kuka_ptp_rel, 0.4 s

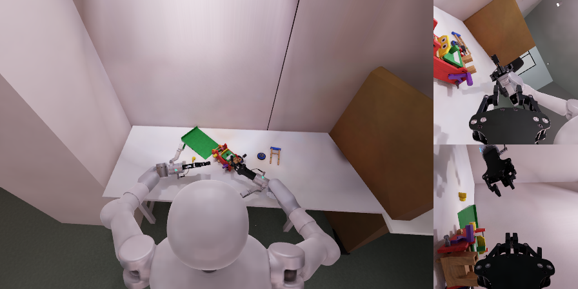R joints 35 42 -54 -74 -49 -36 -32, 524 -82 145, 45 87 20, -11 -17 98, 5. L joints -60 36 82 -53 -106 29 -67, 520 58 153, 13 -98 14, -54 5 84, 32. Camera -122 -31 1109, 63 4 -78, 4 -100 -1

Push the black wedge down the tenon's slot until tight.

R: PTP_REL {A1 6.37, A2 -2.50, A3 -3.59, A4 3.91, A5 -16.91, A6 -1.63, A7 -8.48}
R: GRIP(0.0)
L: PTP_REL {A1 1.34, A2 -0.14, A3 -2.74, A4 -0.04, A5 1.87, A6 0.93, A7 0.33}
L: GRIP(33.1)
